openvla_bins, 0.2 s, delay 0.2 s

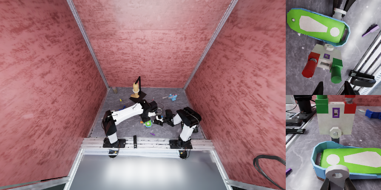R 112 285 843, -97 21 13, -9 -77 63, 18. L 17 225 733, 1 63 78, 38 72 -58, 30. Camera 873, 1 -64 -77

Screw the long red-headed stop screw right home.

128 128 128 128 128 128 0 129 124 126 128 109 107 92
